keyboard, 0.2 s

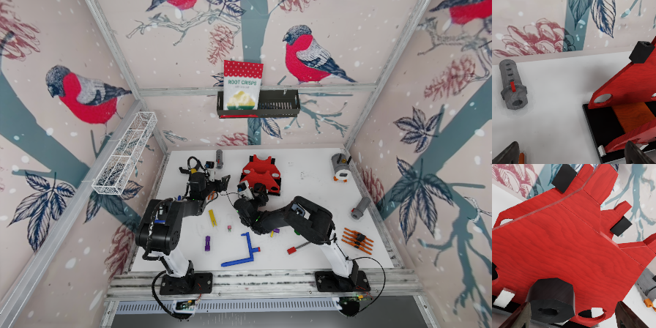R 41 797 508, 28 13 95, 78 -61 -14, 67. L -142 761 567, 42 33 84, 91 -17 -39, 83. Camera 897, -2 77 64, 100 2 0

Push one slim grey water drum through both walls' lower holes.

R> d12 r9 s17 i1 q3 j14 L> a6 f15 w43 k5 q12 j5 x3
